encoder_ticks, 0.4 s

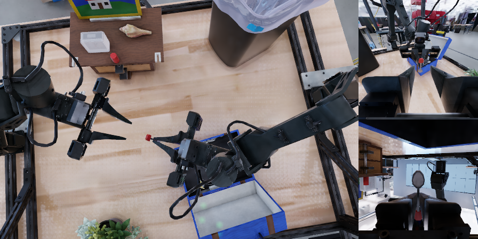R joints 22 117 57 41 46 13, -66 41 127, 43 87 -23, -90 44 -3, 4. L joints 11 69 25 23 36 14, -33 110 182, -43 -85 -29, -89 45 -2, 33. Camera -121 -3 697, 17 -3 -98, -15 -99 0
2295,3378,2692,2512,2577,2195,4,2177,2838,2327,2314,2459,2206,33

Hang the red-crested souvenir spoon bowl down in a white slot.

2297,3385,2701,2511,2587,2206,0,2177,2838,2327,2314,2459,2206,33
